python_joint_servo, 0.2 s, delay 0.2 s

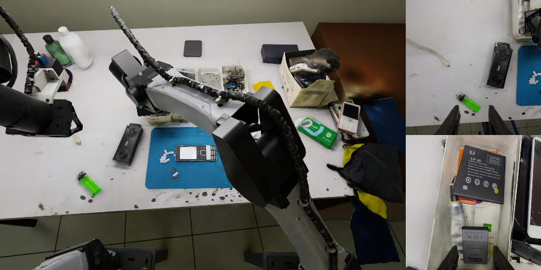R joints 47 140 118 -44 17 32, 424 155 39, 49 10 -87, 19 -98 0, 42. L joints 19 76 69 -65 6 18, 271 305 169, 32 0 -95, 0 -100 0, 35. Camera 54 14 552, 47 1 -88, 2 -100 0
right.servo_j([0.823, 2.439, 2.067, -0.765, 0.299, 0.564])
right.gripper.move(0.042)
left.servo_j([0.332, 1.327, 1.200, -1.130, 0.100, 0.310])
left.gripper.move(0.035)

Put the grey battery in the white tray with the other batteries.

right.servo_j([0.827, 2.392, 2.068, -0.741, 0.334, 0.575])
right.gripper.move(0.041)
left.gripper.move(0.034)
